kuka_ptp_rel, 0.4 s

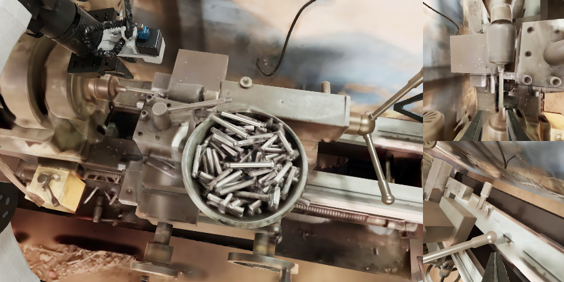R joints -27 119 90 -63 -50 -41, 404 -372 99, 34 69 -64, 36 -72 -59, 0. L joints -13 117 129 -89 21 85, 393 154 235, 12 -40 -91, -97 14 -19, 26. Camera 59 0 713, 39 2 -92, 3 -100 -1

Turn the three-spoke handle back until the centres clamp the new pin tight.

R: PTP_REL {A1 -0.06, A2 -0.06, A3 -0.18, A4 0.19, A5 -0.04, A6 -0.06}
L: GRIP(26.2)
